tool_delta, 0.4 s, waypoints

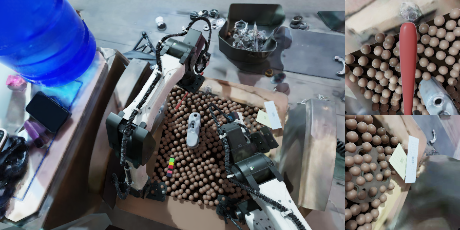R 221 614 124, 53 67 52, 70 -69 18, 94. L 12 610 316, 15 98 11, 78 -5 -63, 10. Camera 776, -9 94 32, 100 10 0

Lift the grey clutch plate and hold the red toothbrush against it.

R499470516471503483500 L509452458499520524490
